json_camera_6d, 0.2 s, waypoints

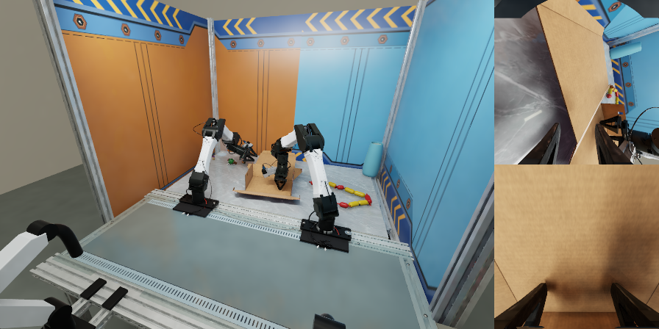R 194 116 1294, 0 92 40, 24 -38 89, 80. L 50 -46 1518, 89 43 16, 41 -61 -68, 44. Camera 634, 0 -92 -39
{"right": {"position": [0.194, 0.116, 1.294], "rotation": [-0.970, -0.098, 0.223, 0.244, -0.383, 0.891], "gripper": 0.080}, "left": {"position": [0.050, -0.046, 1.518], "rotation": [0.196, -0.669, 0.717, 0.414, -0.606, -0.679], "gripper": 0.044}}

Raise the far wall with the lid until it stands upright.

{"right": {"position": [0.194, 0.122, 1.297], "rotation": [-0.972, -0.097, 0.215, 0.236, -0.387, 0.891], "gripper": 0.080}, "left": {"position": [0.052, -0.044, 1.518], "rotation": [0.198, -0.670, 0.715, 0.413, -0.605, -0.681], "gripper": 0.044}}
